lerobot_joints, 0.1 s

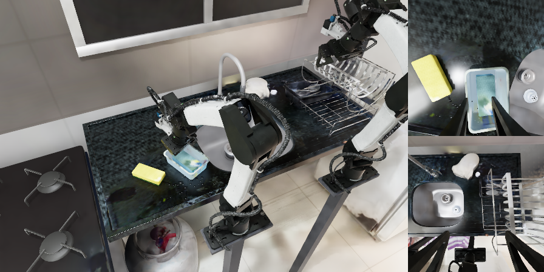R joints -13 77 99 -83 -5 -10, 277 -278 313, 48 -1 -88, -2 -100 0, 94. L joints 14 82 52 -37 3 -7, 315 301 91, 39 5 -92, 33 -94 9, 40. Camera -346 503 794, 66 -31 -69, -42 -91 0
{"right_j1.pos": -12.9, "right_j2.pos": 77.3, "right_j3.pos": 98.6, "right_j4.pos": -83.5, "right_j5.pos": -5.4, "right_j6.pos": -10.4, "right_grip.pos": 100, "left_j1.pos": 14.2, "left_j2.pos": 82.5, "left_j3.pos": 52.4, "left_j4.pos": -36.8, "left_j5.pos": 2.7, "left_j6.pos": -7.1, "left_grip.pos": 42}

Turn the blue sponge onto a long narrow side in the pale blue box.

{"right_j1.pos": -12.9, "right_j2.pos": 77.3, "right_j3.pos": 98.6, "right_j4.pos": -83.5, "right_j5.pos": -5.4, "right_j6.pos": -10.4, "right_grip.pos": 100, "left_j1.pos": 10.6, "left_j2.pos": 95.5, "left_j3.pos": 69.1, "left_j4.pos": -57.2, "left_j5.pos": 0.4, "left_j6.pos": -10.1, "left_grip.pos": 54}
